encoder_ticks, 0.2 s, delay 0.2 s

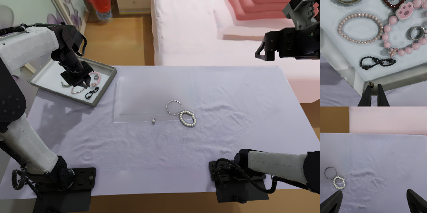R joints -12 77 99 -83 -5 -11, 281 -356 309, 50 -2 -87, 0 -100 2, 94. L joints -6 112 87 -67 0 -48, 356 274 71, -3 0 -100, 67 -74 -2, 9. Camera -32 -6 617, 45 -5 -89, -5 -100 3
1907,2925,3176,1107,1988,1922,94,1982,3319,3038,1285,2052,1502,9

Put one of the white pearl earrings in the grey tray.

1907,2925,3176,1107,1988,1922,94,2049,3376,3027,1365,2047,1486,0
